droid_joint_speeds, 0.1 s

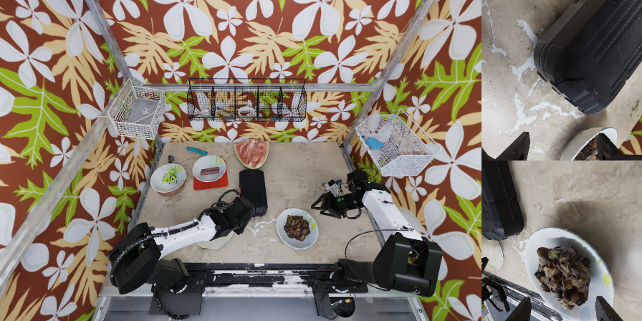R joints -12 77 55 -64 -35 3, 242 -253 142, 17 55 -82, -17 -80 -57, 53. L joints -52 79 42 -16 -8 -102, 231 42 101, 47 -39 -79, 61 -50 61, 53. Camera -115 66 904, 63 0 -78, 0 -100 -1

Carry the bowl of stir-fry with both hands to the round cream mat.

[-0.36, 0.01, -0.17, -0.11, -0.05, -0.52, 0.43, -0.38, 0.11, 0.09, 0.02, 0.06, 0.08, 0.43]
